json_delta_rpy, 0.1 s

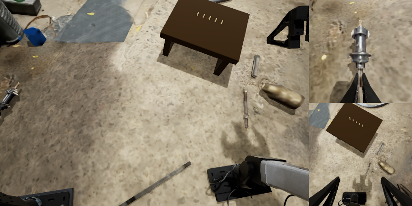R 277 -354 511, 50 -1 -87, -1 -100 1, 95. L 370 594 52, 62 -25 -74, -33 -94 4, 10. Camera 58 -2 745, 38 -12 -92, -14 -99 7

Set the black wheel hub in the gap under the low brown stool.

{"left": {"position": {"x": 1.0, "y": 0.0, "z": 0.6}, "rotation": {"roll": 0.1, "pitch": -0.1, "yaw": 0.0}, "grip": 0.00}}
